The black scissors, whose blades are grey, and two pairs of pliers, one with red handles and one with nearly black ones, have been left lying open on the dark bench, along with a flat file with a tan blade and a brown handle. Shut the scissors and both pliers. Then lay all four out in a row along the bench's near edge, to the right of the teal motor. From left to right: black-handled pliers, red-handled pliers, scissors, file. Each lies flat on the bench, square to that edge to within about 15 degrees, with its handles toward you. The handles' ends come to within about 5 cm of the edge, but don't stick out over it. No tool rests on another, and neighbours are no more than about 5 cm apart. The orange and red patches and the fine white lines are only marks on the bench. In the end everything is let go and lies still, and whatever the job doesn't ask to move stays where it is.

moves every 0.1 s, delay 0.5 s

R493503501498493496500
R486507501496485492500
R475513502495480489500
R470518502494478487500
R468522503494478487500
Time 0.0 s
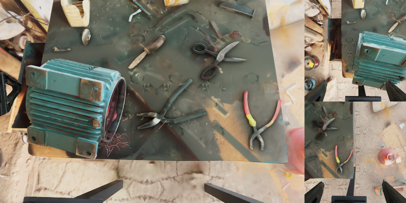C574 R601590280500588547600502497092 L424590285500589547600501498092

R470522505495478487500
R482516504497485490500
R482518504497485490500
R478520505498484490500
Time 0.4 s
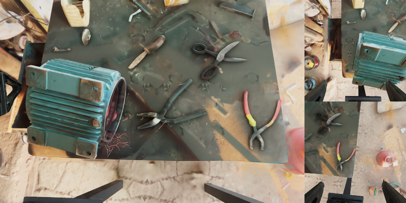C574 R594593281497590543599497513092 L424590285500589547600501498092

R480518504498486491500
R480520504497485491500
R478522505497483491500
R480520505498485492500
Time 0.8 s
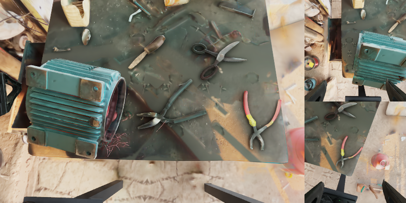C574 R584600281497593537593489535092 L424590285500589547600501498092

R479523505497484492500
R476524505498483492500
R479522504498484493500
R478524503497483493500
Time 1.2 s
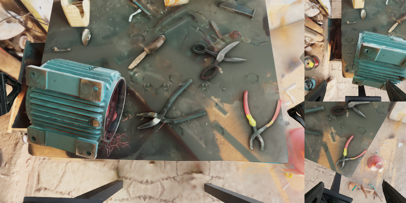C574 R574607282498595532583483553092 L424590285500589547600501498092

R476524505497482493500
R478522504497484494500
R477524504497483494500
R475525504497481494500
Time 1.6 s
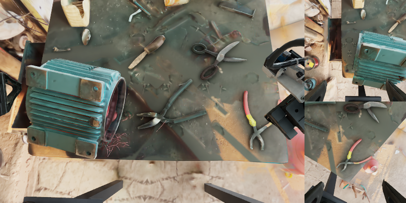C574 R567614282499596529573481566092 L424590285500589547600501498092

R477522503498483494500
R476524503497482494500
R474524504497480494500
R477521504498482495500
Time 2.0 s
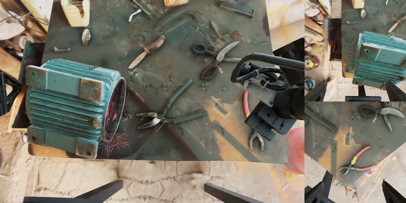C574 R559622283499597524560481578092 L424590285500589547600501498092

R475520505498481495500
R471519507498479496500
R474515507498482497500
R470513510499481498500
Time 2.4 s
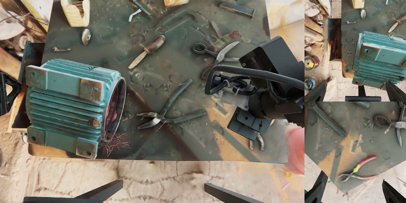C574 R551630284500598520543482588092 L424590285500589547600501498092

R465510512500479500500
R469507511500482501500
R468509508499480500500
R462509509498477501500
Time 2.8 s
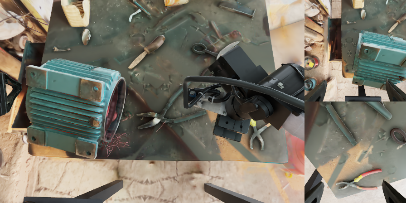C574 R544639283503599514525486596092 L424590285500589547600501498092

R455510508496474501500
R458511506495474501500
R467506504496480501500
R472502504497482502500
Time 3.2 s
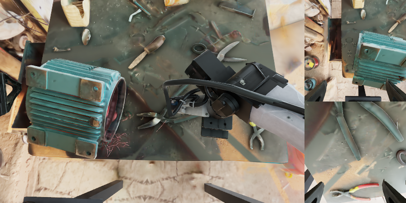C574 R536645285504599511506489599092 L424590285500589547600501498092

R473499504498484503500
R474499503498485503500
R477500501497487502500
R480500501498489502500
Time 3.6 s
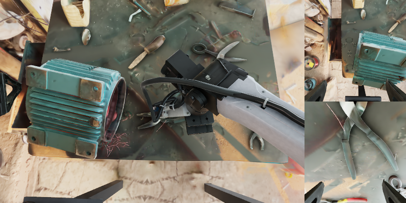C574 R525650287504600507484493598092 L424590285500589547600501498092

R484499502499492502500
R486498501498490502500
R485498501497488502500
R483499501497486503500
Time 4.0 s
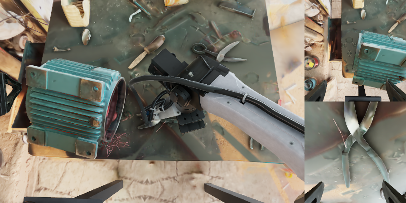C574 R518651288503600505470496595092 L424590285500589547600501498092

R482500501497484503500
R485499500497488503500
R488499500498492503500
R491498499499495503500
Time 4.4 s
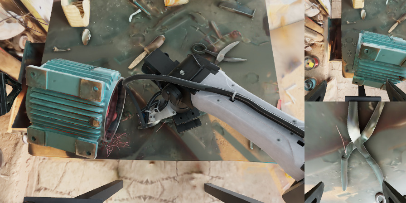C574 R516652288503600503462498592092 L424590285500589547600501498092

R492497499499497502500
R492497500499497502500
R492497500500498502500
R494499499
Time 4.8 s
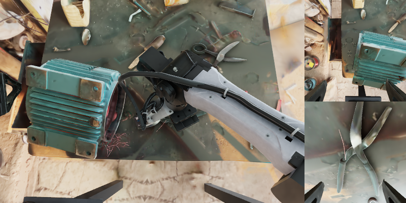C574 R513653289503600501452501588092 L424590285500589547600501498092

R496500499
R498500500
hold
hold
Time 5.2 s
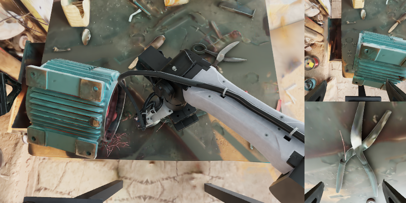C574 R512652289502600500450501586092 L424590285500589546600501498092

hold
R499510500
R498517498
R499523496
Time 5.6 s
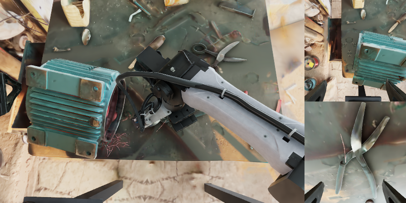C574 R511652288501600500449501586092 L424590285500589546600501498092

R503526491497500498500
R505520492497500497500
R506517493497500497500
R505516494
R505517494
R506518494498500498500
